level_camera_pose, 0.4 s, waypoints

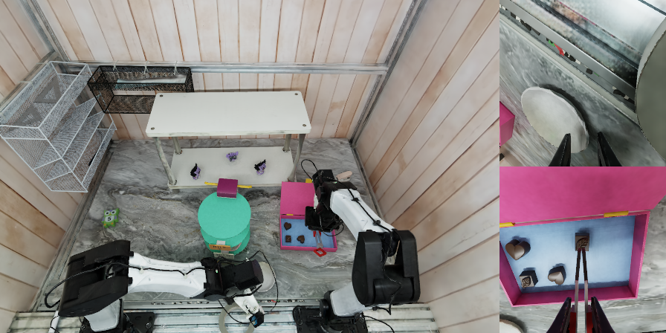R 233 802 387, 1 100 6, 99 0 -14, 19. L 7 857 223, 37 90 24, -78 44 -45, 24. Camera 882, 1 78 63, 100 -1 0
R558701347501600506599500486019 L502714306537590524422544455024

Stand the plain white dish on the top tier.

R558701347501600506599500486013 L502716307538589524423545455024
